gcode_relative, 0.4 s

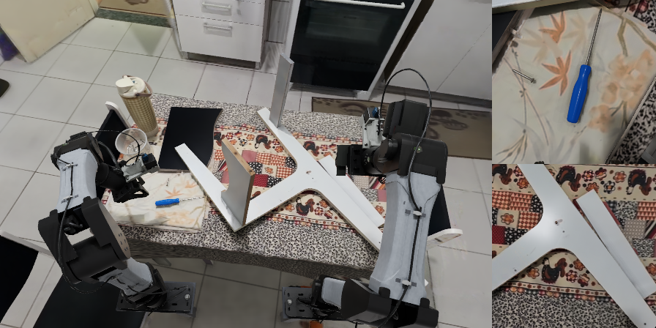R 282 -271 309, 48 1 -88, 2 -100 0, 92. L 270 294 133, 18 -43 -88, -88 -48 5, 40. Camera -86 -3 891, 52 0 -86, 4 -100 2

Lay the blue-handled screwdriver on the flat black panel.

T2 G91 G1 X0.7 Y1.8 Z-14.8 A-0.1 B-0.4 C-6.3 S40.3
